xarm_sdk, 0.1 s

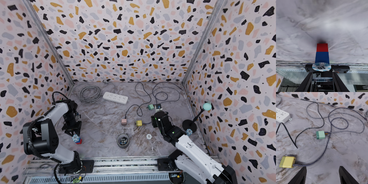R 265 -215 171, 82 3 -57, 13 -98 12, 59. L 173 340 90, -37 -3 -93, 7 -100 0, 37. Camera -135 -52 887, 65 -4 -76, -3 -100 3
right.set_servo_cartesian([265.4, -214.9, 171.2, 167.8, -54.1, 17.2])
right.set_gripper_position(524)
left.set_servo_cartesian([172.9, 340.0, 89.8, 179.8, 21.9, 3.9])
left.set_gripper_position(330)

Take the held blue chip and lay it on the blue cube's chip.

right.set_gripper_position(530)
left.set_servo_cartesian([170.7, 341.0, 81.1, 179.8, 23.4, 3.9])
left.set_gripper_position(291)
